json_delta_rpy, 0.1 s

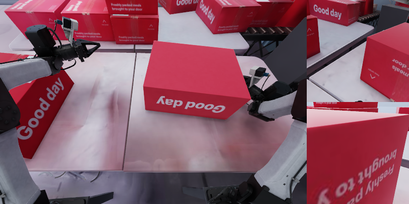R 499 -448 104, 85 53 2, 53 -85 5, 17. L 592 201 221, 47 -88 -6, -87 -48 14, 0. Camera 69 -4 555, 54 -6 -84, -6 -100 3

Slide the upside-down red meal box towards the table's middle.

{"right": {"position": {"x": 2.7, "y": 7.1, "z": 0.4}, "rotation": {"roll": 0.0, "pitch": -0.1, "yaw": 0.6}, "grip": 0.20}}
